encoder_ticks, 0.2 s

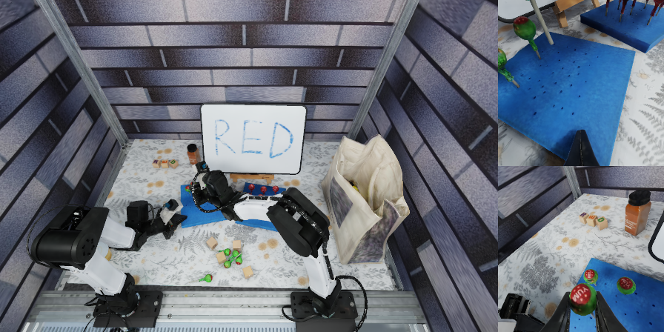R joints 50 114 70 21 0 19, 365 132 141, 58 70 -41, 64 -70 -30, 25. L joints -3 94 15 39 41 32, 293 181 30, 55 -67 -50, -79 -61 -5, 0. Camera -142 -76 873, 64 0 -77, 0 -100 0
2617,3344,2841,2284,2046,2262,25,2017,3117,2219,2487,2511,2415,0

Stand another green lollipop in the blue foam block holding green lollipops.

2597,3383,2810,2458,1950,2124,0,2016,3118,2216,2446,2503,2413,0
